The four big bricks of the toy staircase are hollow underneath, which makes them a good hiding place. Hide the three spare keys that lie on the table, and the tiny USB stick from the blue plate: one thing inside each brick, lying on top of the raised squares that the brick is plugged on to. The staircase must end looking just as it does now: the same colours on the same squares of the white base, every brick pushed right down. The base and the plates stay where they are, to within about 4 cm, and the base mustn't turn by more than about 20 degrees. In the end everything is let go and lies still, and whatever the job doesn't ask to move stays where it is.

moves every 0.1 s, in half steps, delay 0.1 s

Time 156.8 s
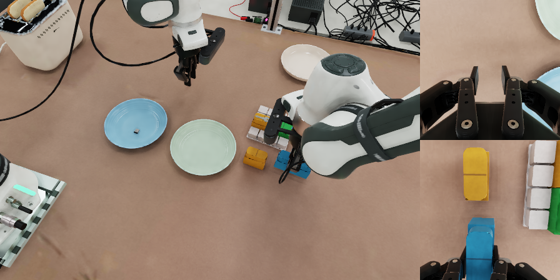C557 R560663336501600501541499591032e602514267 L486654405500600500459500409034e396523360

R487436619497502503490
R484450631
R482456631494500502490
R479460628492498502490
R476470612492498502490
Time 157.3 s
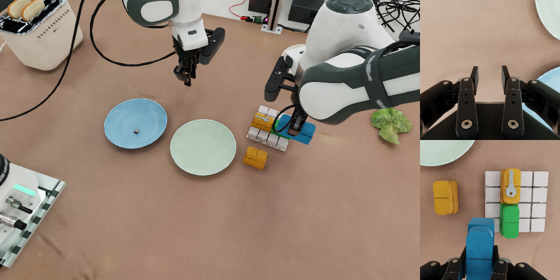C557 R559647355501600504543496590032e604513266 L486654405500600500459500409034e396523360

R479478599490498503490
R480498569491498505490
R483512545491496505490
R486520528493496504490
R489522518493496504490
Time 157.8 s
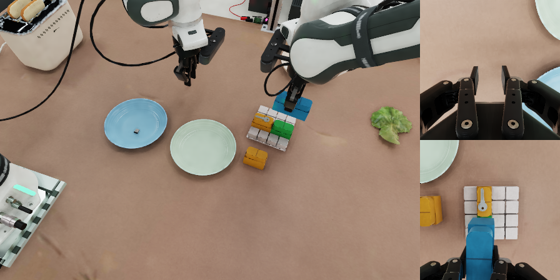C557 R558640367501600503544496590032e602516271 L486654405500600500459500409034e396523360

R490520516493496504490
R490518516493496504490
R490518516493496504490
R492514513
R494508508
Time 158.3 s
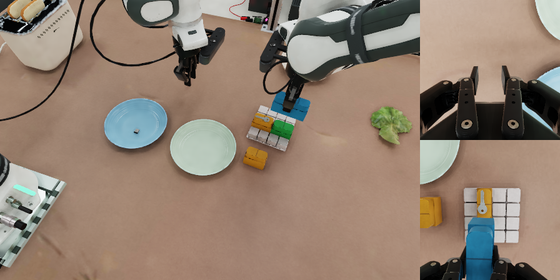C557 R557642368500600501542499591032e601517273 L486654405500600500459500409034e396523360

R494502502
R497496497
R498492494
R500494494
R503494495
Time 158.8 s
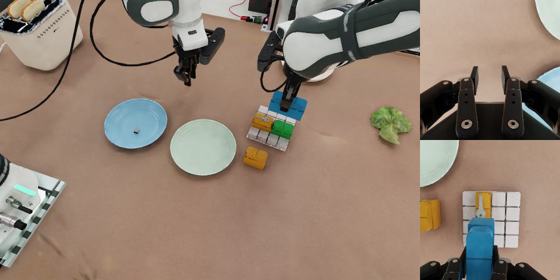C557 R556643370499600499542501591032e601519276 L486654405500600500459500409034e396523360

R505494494
R505494494
R505494494
R505494494
R503496495
R503498495
R503500495
R502502493
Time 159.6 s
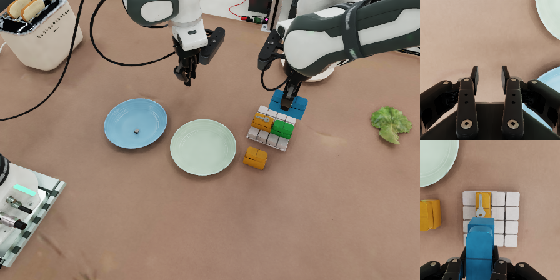C557 R556642370499600500542501591032e601518275 L486654405500600500458500409034e396523360

R503502495
R501502497
hold
hold
hold
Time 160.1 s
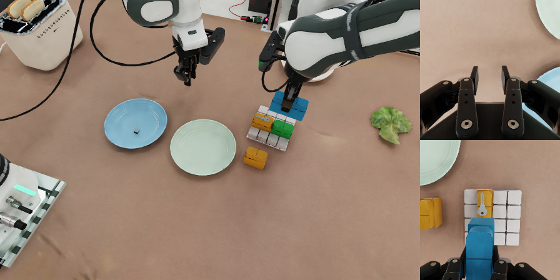C557 R557643369499600499542501591032e601518275 L486654405500600500459500409034e396523360

hold
R480506510
R460510519
R442518529
R430526539
R441528539
R457546537
R472554532
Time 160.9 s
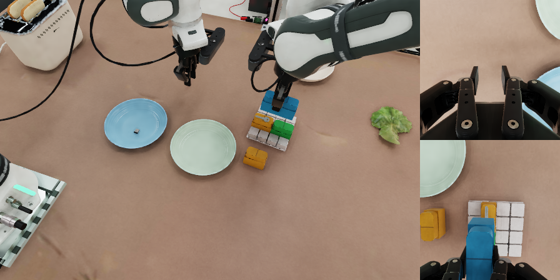C557 R550643370498600500540501591032e599520277 L486654405500600500458500409034e396523360

R481554527
R483550526
R484546524
R484540524503504497490
R486538523503504497490
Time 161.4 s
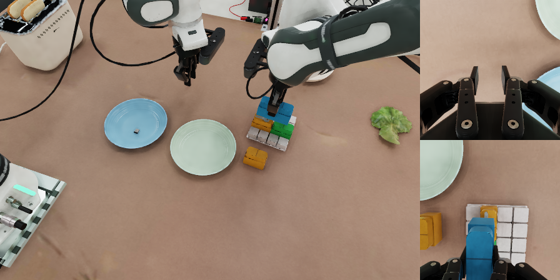C557 R548650370498600498541502591032e597523280 L486654405500600500458500409034e396523360

R486532523503504497490
R488532521
R489532518
R489532518
R491528518
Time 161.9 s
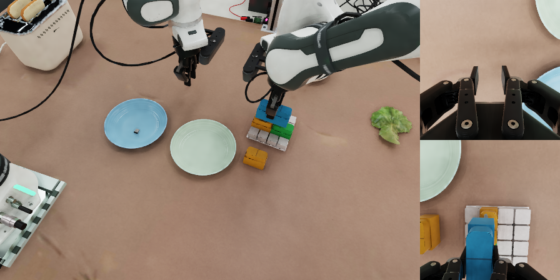C557 R548653370498600498541502591032e597524282 L486654405500600500458500409034e396523360

R491524518
R491522518
R491520518
R491520518
R493518517
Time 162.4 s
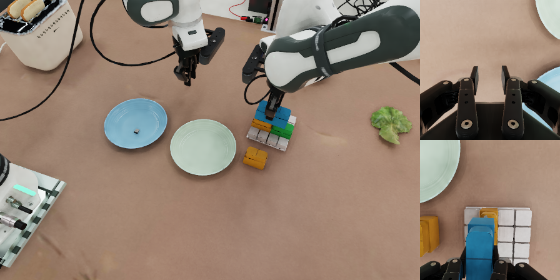C557 R548654370498600499542502591032e596524282 L486654405500600500458500409034e396523360

R497512518
R500506515
R502500512
R504496505
R504496499
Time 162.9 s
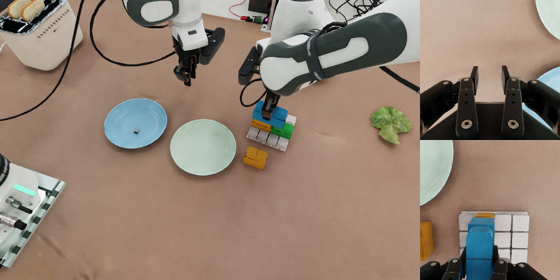C557 R546657373499600500542500591032e595526284 L486654405500600500458500409034e396523360

R503496495
R502496493
R502496493
R502496493
R502498493
R502498493
R502498493
R503498495
R503498495
R503496495
R503496495
R503496495
R501496497
R501496497
R501498497
hold
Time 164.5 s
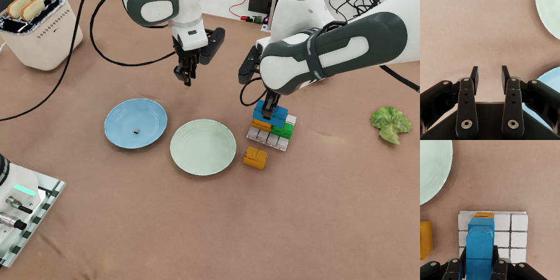C557 R547656373500600500542500591032e595526284 L486654405500600500458500409034e396523360

R501504496
R503506495
R501510497
R500512500
R499514504
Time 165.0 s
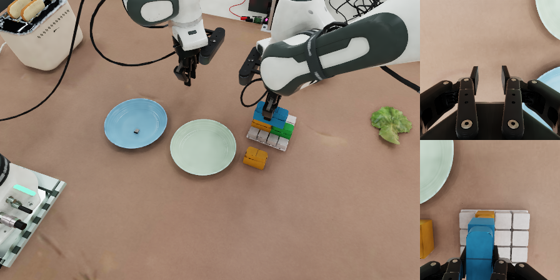C557 R547657372500600499542501591032e595526284 L486654405500600500459500409034e396523360

R498518507
R499522509
R497526509
R497530509
R497536509
R497542511
R497546511
R497552511
R497556509
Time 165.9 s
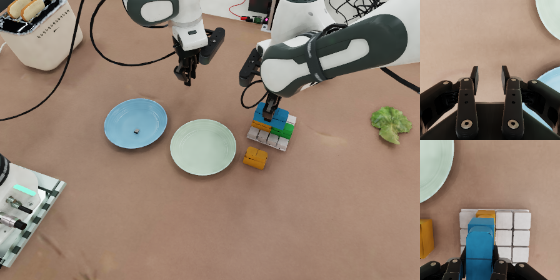C557 R547657372500600499542501591032e595526284 L486654405500600500459500409034e396523360

R497558509
R496546514
R495532516
R495524516
R495524516
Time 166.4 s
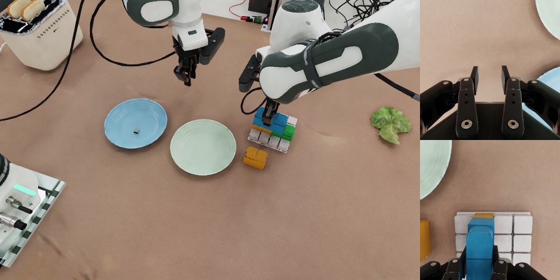C557 R548662371500600499542501591032e594528286 L486654405500600500459500409034e396523360

R497524516
R496524514
R500500500
hold
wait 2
R500500500500500500526
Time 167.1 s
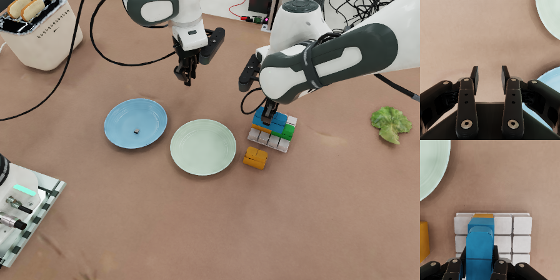C557 R547662371500600499542500591032e594528286 L486654405500600500459500409034e396523360

R500500500500500500526
R500500500500500500526
R500500500500500500518
R500496500500500500505
R501496502
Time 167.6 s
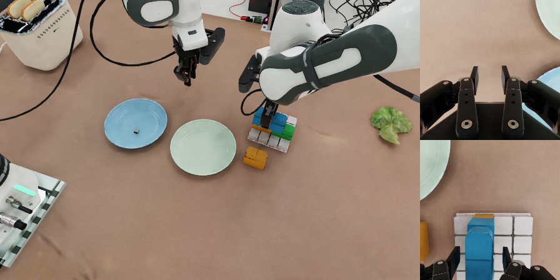C557 R547662371500600499542501591058e594528286 L486654405500600500459500409034e396523360

R501494502
R501494502
R500494500
R498494501
R498494501
R498494501
R500466500 L478506490
R499440498 L454512481499498496500
R518412478 L415520464496498495500
R537394451 L382526451495496491500
R567402414 L358528440495494489500
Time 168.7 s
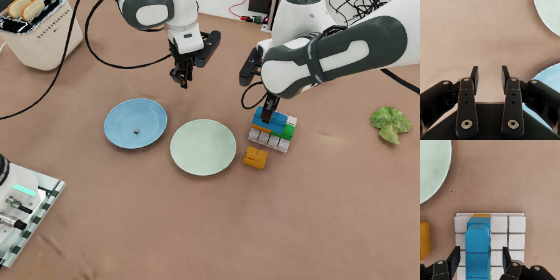C557 R547655372499600501542499591058e596525282 L482656403500600500459500409034e394522358

R593418381 L344526431494496487500
R613448358 L341524428496496487500
R620468347 L341522428498496488500
R619486345 L343522432498496488500
R615498351499496504500 L346522435501498489500
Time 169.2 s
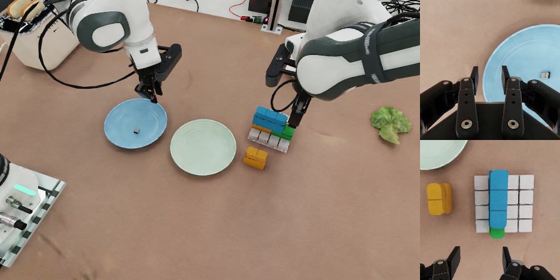C557 R563643356502600500544499590058e604513266 L457663392507600494463497407034e385514350

R608516357500496506500 L362518449502498493500
R604528363502496506500 L376516459505498494500
R588530380502496506500 L416508478506500498500
R575528397502498506500 L449502491508502500500
R548514433502496506500 L475498500509502501500
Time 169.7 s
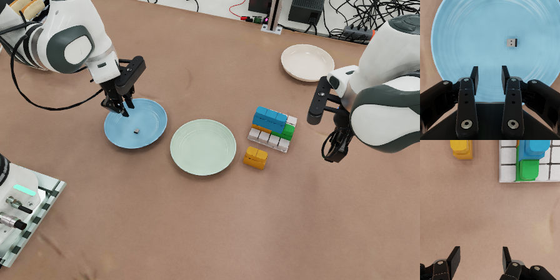C557 R582648333502600499544500590058e613507249 L437667383512599492465496406034e382509339

R526502463502496506500 L489496504506502500500
R512494484501496504500 L490496503
R505492494 L490496503
R503492497 L490498503
R503492497 L490498501
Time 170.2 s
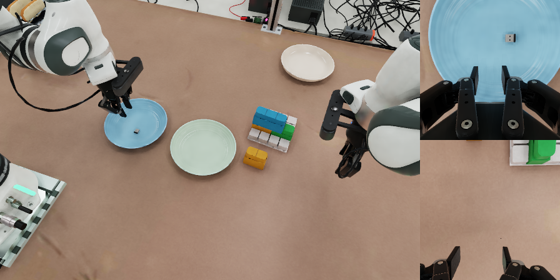C557 R586650327501600499543500590058e615506244 L436666383512599493465498406034e382509337

R503492497 L492498500
R501494496
R500496494
R498498494
R497500497
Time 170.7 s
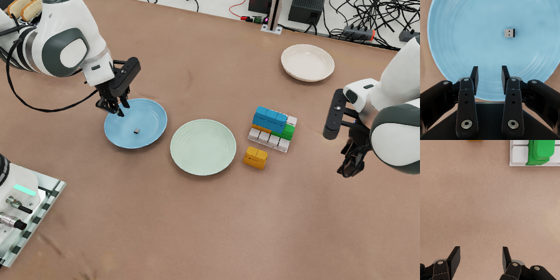C557 R587649327500600500542500591058e616506243 L434666383512599495464500407034e382508335

L504502499
L504502499
L504502499
L504502499
L504502499
L504502499
L504502499
L504502499
L504502499
L504502499
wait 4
L515510487501500502500
L527518473502502508500
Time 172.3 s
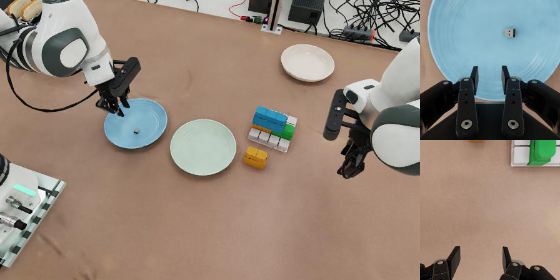C557 R587649326500600500542500591058e616506242 L434666383511599495464500407034e383508335

L541528456504502511500
L553534442504504511500
L554538439504504511500
L554540445504504511500
L542536466502502508500
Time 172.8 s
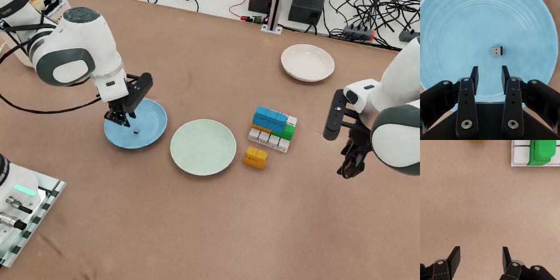C557 R587649326500600500542500591058e616506242 L440671375502600499461500408034e384510340

L528534483
L516524497
L508516504
L508508506
L509502503
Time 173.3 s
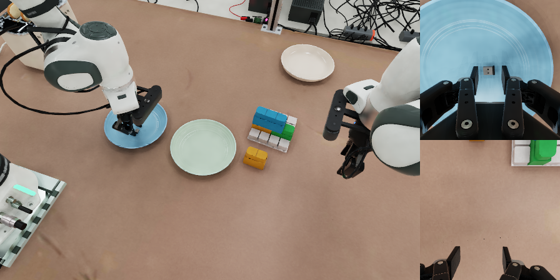C557 R587649326500600500542500591058e616506242 L443675371499600499460499408034e389513345

L511500503
L511500503
L509500501
L506502500
hold
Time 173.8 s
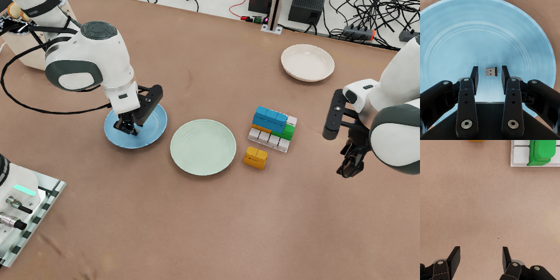C557 R586649326500600500542500591058e616506243 L444675372499600500461499408034e389513346

hold
hold
hold
hold
hold
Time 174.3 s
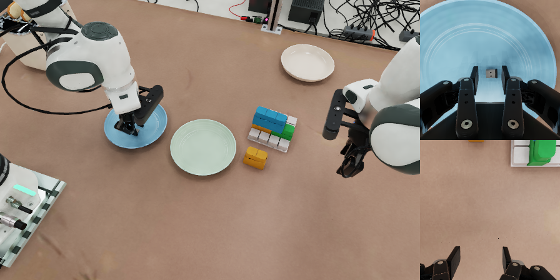C557 R586649326500600500542500591058e616506243 L444676372500600499461499408034e389514347

L500502500
L501506502
L501508502
L500510500
L502510499
L502510499
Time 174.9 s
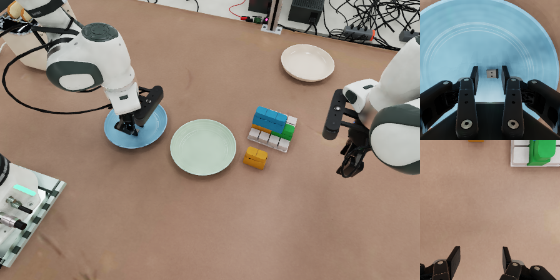C557 R586649326500600500542500591058e616506243 L444676372500600500461499408034e390514347

L502510499
L500500500
hold
L500498500
L499496498
L497494499
L497492499
L497490499
L495488497
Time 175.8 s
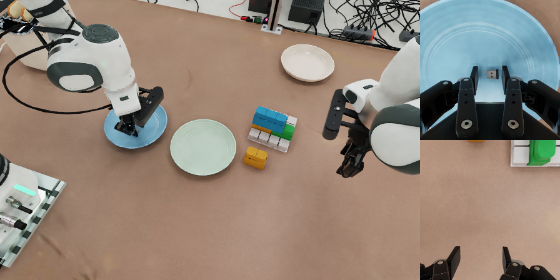C557 R586649326500600500542500591058e616506243 L444677372499600500460500408035e390514348

L495490497
L495490497
L494490500
L492490500
L492490500
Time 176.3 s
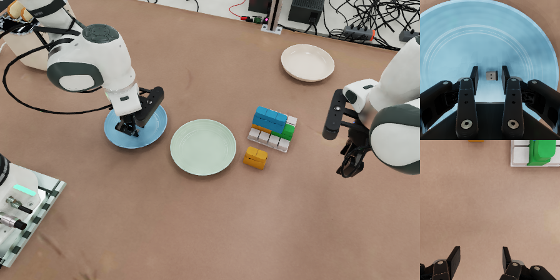C557 R586649326500600500542500591058e616506243 L445677372500600500460500408035e390514348

L490492501501500502466
L488494502503502501466
L488494502503502503467
L489494499503502503483
L490494501503500501486
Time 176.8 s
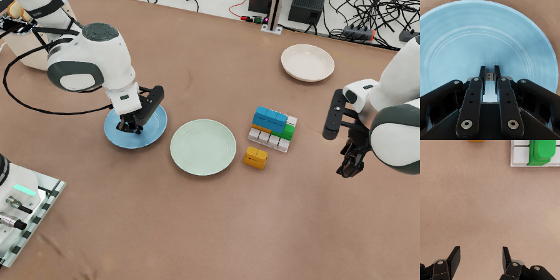C557 R586649326500600500542500591058e616506243 L445676372500600499461499408015e390514348

L492494500503500501486
L494494502503500501486
L496496501
hold
hold
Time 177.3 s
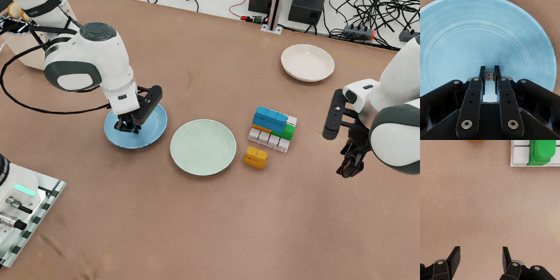C557 R586649326500600500542500591058e616506243 L443675372499600500460500408015e389513346

hold
L504502499
L504506499
L504506499
L504510499
L500500500
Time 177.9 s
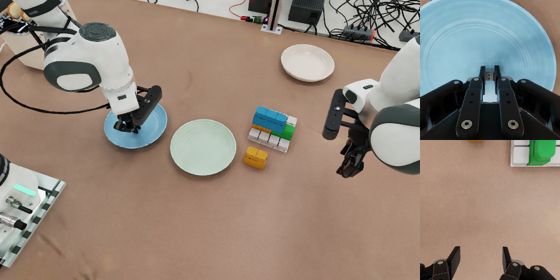C557 R586649326500600500542500591058e616506243 L443675372499600500460500408015e389513346

hold
hold
hold
hold
hold
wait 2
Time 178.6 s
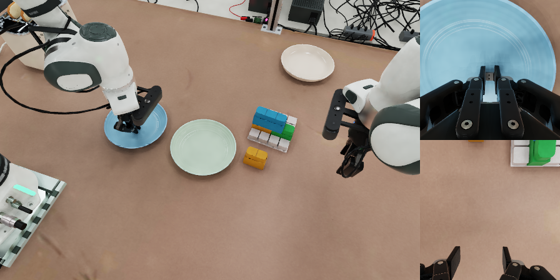C557 R586649326500600500542500591058e616506243 L443675372499600500460500408015e389513346

hold
hold
hold
hold
hold
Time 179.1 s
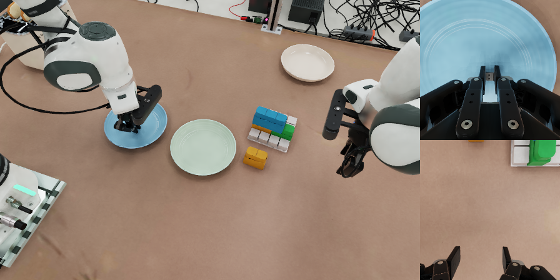C557 R586649326500600499542500591058e616506242 L443675372499600500461500408015e389513345

R487500485 L499476498
R472500471 L499452498
R465500461 L525442500
R462500453 L547442508507502502490
R469498455 L562450510507502502490
R481494466 L585460509
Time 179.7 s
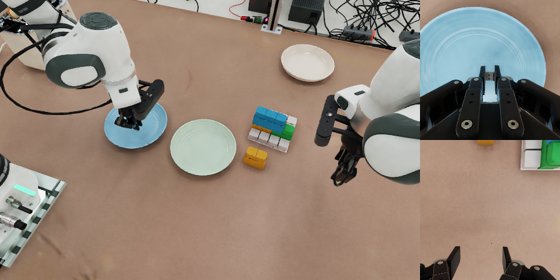C557 R582650322501600499542501591058e615506242 L446669371499600499460499408015e387510339

R491492478 L604466510
R496492487504502505500 L615472506
R497492490504502505500 L623476504
R495494491 L626484500
R496494493 L626492500
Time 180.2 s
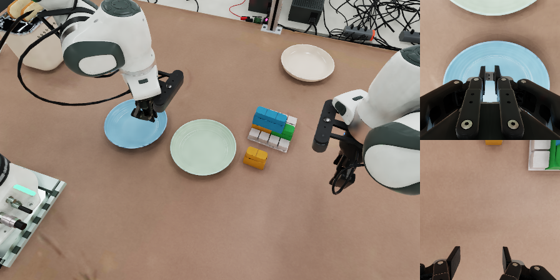C557 R581650319501600499542501591058e615506240 L461660373499600503459502409015e389510336

R495496497 L625498505
R496498499 L624502509494498500490
L623504512
L624504514
R501502504 L622506516
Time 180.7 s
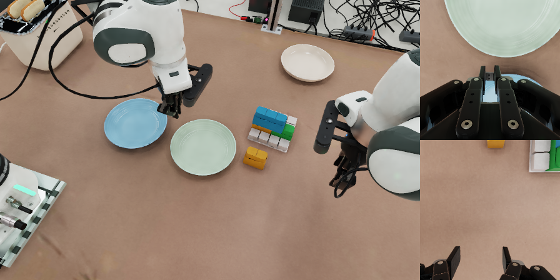C557 R580649318500600500543500590058e616506237 L479655371499600501458501409015e393513342

R501502504 L623506518
L621506519
L622508521
L620510523
L621512525
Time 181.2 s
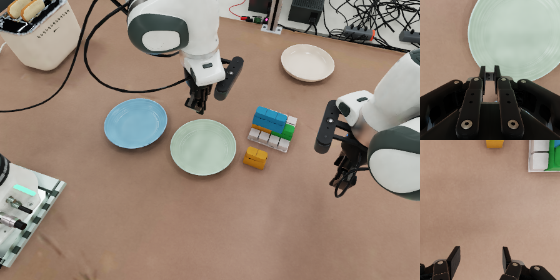C557 R580649318499600500543500590058e617506237 L498649371500600500457500410015e400518348

L621514525501496502490
L620516528
L620516528
L618518530503494501490
L619520532503494503490
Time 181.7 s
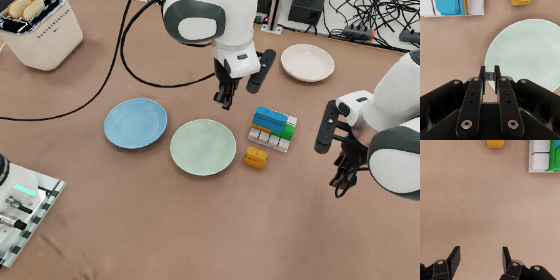C557 R580649318499600500542500591058e617506237 L516644371500600499456499410015e409526352

L617522533503494503490
L609526535503492503490
L599532536505492503490
L585538536506492505490
L564542537506492505490
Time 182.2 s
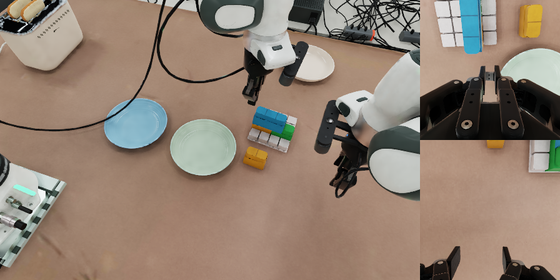C557 R580649318499600500542500591058e617506237 L533640371501600497455498411015e419534354

L546556534506492505490
L532566536508492504490
L521570535508492504490
L517570534508492504490
L516564533508492504490
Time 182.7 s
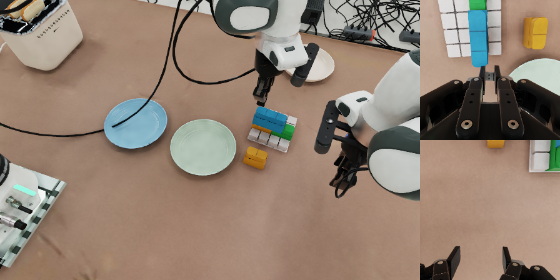C557 R580649318499600500542500591058e616506237 L538642371501600496455497411015e424540355

L516562533509492503490
L516562531509492503490
L513564529509492501490
L513562529509492501490
L516558531509492501490
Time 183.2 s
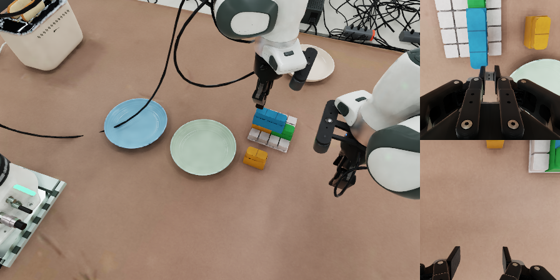C557 R580649319499600500542500591058e616506238 L538645371500600496455496411015e424541355

L516554531509492501490
L516550531509492501490
L518550530509492501490
L518548530509492501490
L516546524506494500490
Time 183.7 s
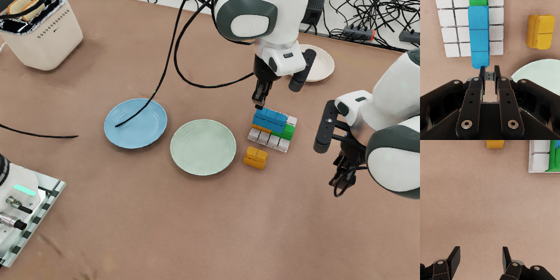C557 R580649319499600500542500591058e616506238 L538646372499600497456497410015e425543356

L513538515
L506526506
L503510503
hold
L496490501
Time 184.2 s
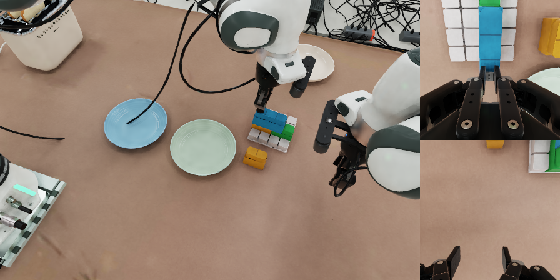C557 R580649319499600500542500591058e616506238 L540653375499600499458499409015e428547356

L493492498
L492494496
L491494497
L491494497
L491494499
L491494499
L491494499
L491496497
L491498497
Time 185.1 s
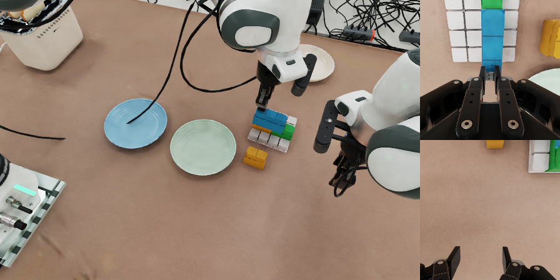C557 R580649319499600500542500591058e616506238 L541652375500600499459499409015e428547356

L491500497
L491502499
L494502500
hold
hold
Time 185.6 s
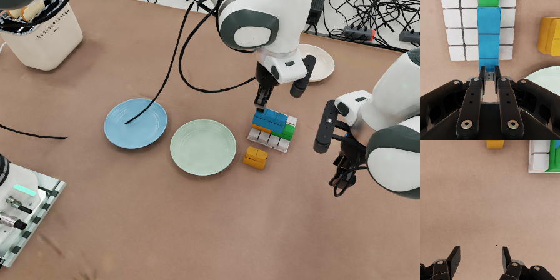C557 R580649319499600500542500591058e616506238 L540652374499600500458499409015e428546356

hold
hold
L503502501
L506504500499498498490
L508508500
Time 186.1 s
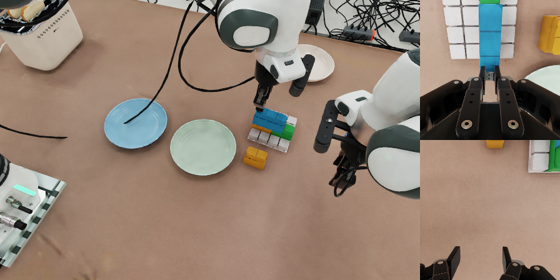C557 R580649319499600500542500591058e616506238 L539652375499600500458499409015e427546356

L511510501499496498490
L511514501
L511516501
L511520501
L511522501
L513522500
L515524500
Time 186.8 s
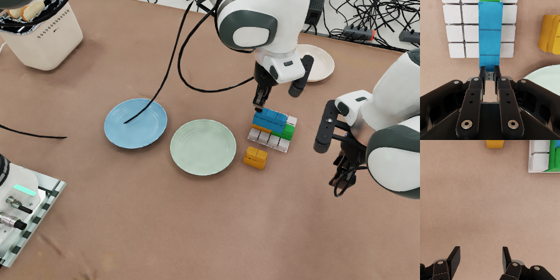C557 R580649319499600500542500591058e616506238 L538652375498600500459499409015e427546356

L517524501
L519526500
L519524500
L519524500
L519524500
L519524500
L519524500
L518524498
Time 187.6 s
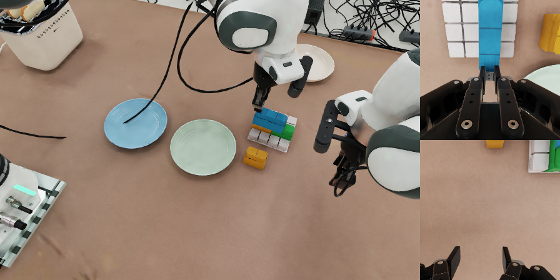C557 R580649319499600500542500591058e616506238 L538653375498600500460499409015e427546356

L500500500500500500490
L500500500
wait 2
L501500497
L503500497
L505500496
L506500494
L506498494
L508498491
L508498491
L508498491
L508498493
L508498493
L508498493
L507500496
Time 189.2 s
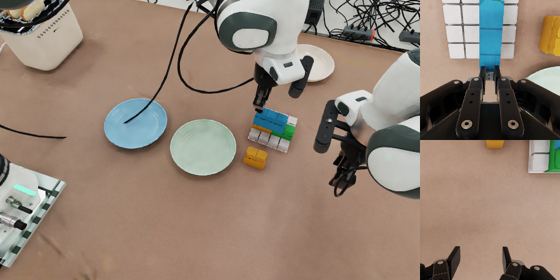C557 R580649319499600500542500591058e616506238 L539653375499600500459499409015e428546356

L504500499
L503500503
L502500508
L502500508
L502500506
